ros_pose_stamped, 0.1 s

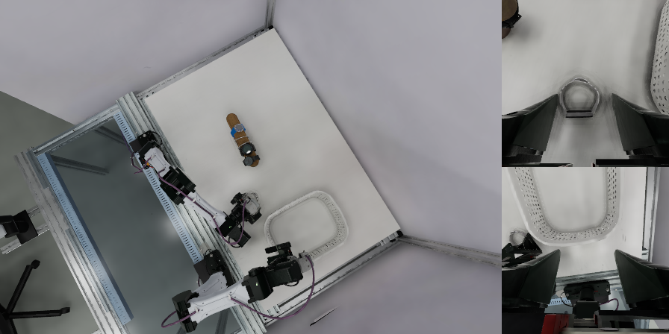R 256 -348 211, 55 -9 -83, -16 -99 0, 85. L 268 -107 30, 86 22 -47, 25 -97 1, 84. Camera 246 -106 1397, 7 10 -99, 86 -51 1
right_pose: {position: {x: 0.2565, y: -0.3479, z: 0.2110}, orientation: {x: 0.954, y: -0.079, z: 0.290, w: 0.022}}
right_gripper: {position: 0.0850}
left_pose: {position: {x: 0.2679, y: -0.1073, z: 0.0296}, orientation: {x: -0.849, y: -0.112, z: -0.513, w: 0.063}}
left_gripper: {position: 0.0844}

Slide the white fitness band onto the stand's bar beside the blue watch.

right_pose: {position: {x: 0.2565, y: -0.3479, z: 0.2107}, orientation: {x: 0.954, y: -0.079, z: 0.289, w: 0.022}}
left_pose: {position: {x: 0.2690, y: -0.1000, z: 0.0202}, orientation: {x: -0.856, y: -0.112, z: -0.500, w: 0.071}}
left_gripper: {position: 0.0850}
